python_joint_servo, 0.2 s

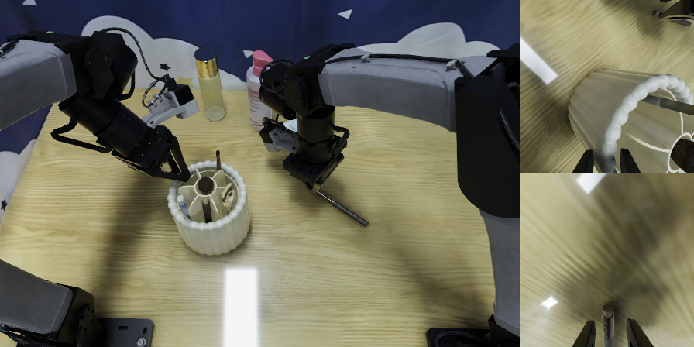R joints 43 124 97 -70 2 -9, 280 -51 31, -8 -11 -99, 79 -61 1, 28. L joints -9 87 63 -65 34 23, 240 183 117, -8 -54 -84, -51 -70 50, 24. Camera -73 36 616, 53 2 -85, 3 -100 -1
right.servo_j([0.757, 2.165, 1.688, -1.215, 0.039, -0.165])
right.gripper.move(0.028)
left.servo_j([-0.156, 1.522, 1.099, -1.136, 0.593, 0.406])
left.gripper.move(0.024)

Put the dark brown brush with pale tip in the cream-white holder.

right.servo_j([0.759, 2.183, 1.658, -1.162, 0.046, -0.170])
right.gripper.move(0.029)
left.gripper.move(0.020)
